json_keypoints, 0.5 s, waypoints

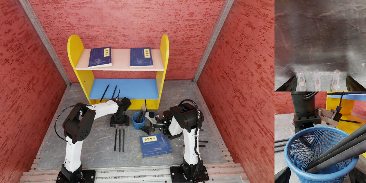R 303 -67 54, 25 95 -17, 97 -26 -2, 93. L 303 82 13, -1 0 -100, 2 -100 0, 79. Camera -125 -22 855, 66 -2 -75, -3 -100 0
{"right": {"points": [273.1, -181.6, 75.2, 248.8, -52.8, 55.2, 357.6, -81.8, 53.3]}, "left": {"points": [304.2, 82.4, 133.1, 303.8, 33.1, 13.1, 301.7, 131.7, 13.1]}}

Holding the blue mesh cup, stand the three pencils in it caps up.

{"right": {"points": [272.6, -182.1, 74.5, 250.0, -53.0, 53.6, 358.7, -83.8, 51.7]}, "left": {"points": [301.3, 83.7, 129.7, 299.9, 35.9, 8.9, 298.0, 135.6, 10.6]}}
